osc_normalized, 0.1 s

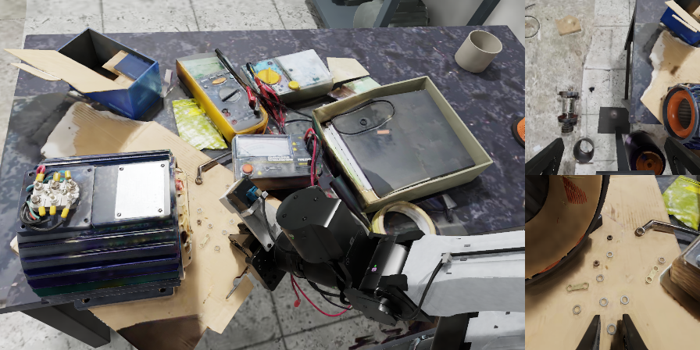R 236 -83 29, 59 48 -65, 64 -77 0, 21. L 278 342 303, 47 -1 -89, -1 -100 0, 95. Camera 37 7 555, 47 -24 -85, -26 -96 13

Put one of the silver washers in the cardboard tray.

[0.000, 0.000, 0.000, 0.000, 0.000, 0.000, 0.90, 0.000, 0.000, 0.000, 0.000, 0.000, 0.000, -1.00]
